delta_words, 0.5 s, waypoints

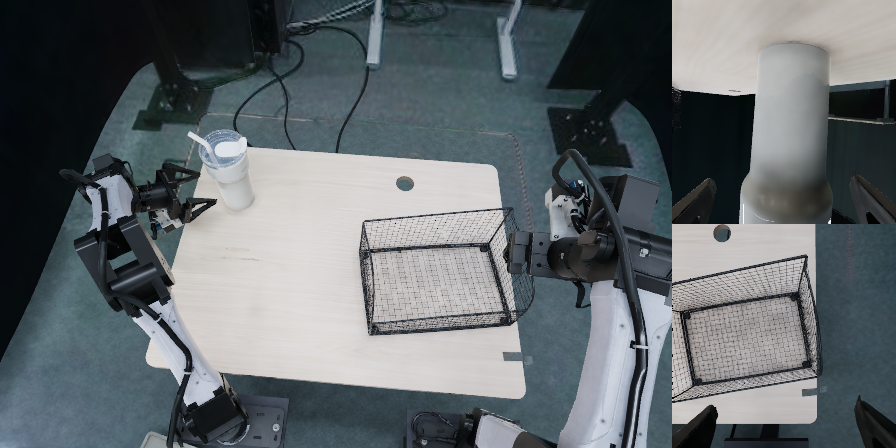R 337 616 283, 2 90 44, 100 2 -9, 92. L -299 798 534, 77 42 48, -56 6 83, 90. Camera 910, 1 87 49, 100 -1 0

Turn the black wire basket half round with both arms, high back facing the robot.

R right 9 down 13 away 3 tipaway 1 ccw 2 L right 6 up 7 near 68 tipaway 11 cw 15 tipleft 18 open 1
